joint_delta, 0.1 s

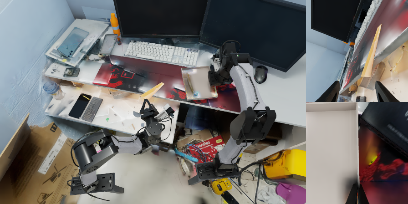R joints -5 101 103 -75 0 -4, 383 -339 210, 28 0 -96, -2 -100 -1, 2. L joints -66 108 49 57 -68 63, 317 -1 179, 100 4 -1, 1 -39 -92, 58. Camera -97 5 936, 49 -3 -87, -10 -99 -2

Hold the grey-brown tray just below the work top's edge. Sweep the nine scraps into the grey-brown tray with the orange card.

R500500500500500500498 L510527477584552615501
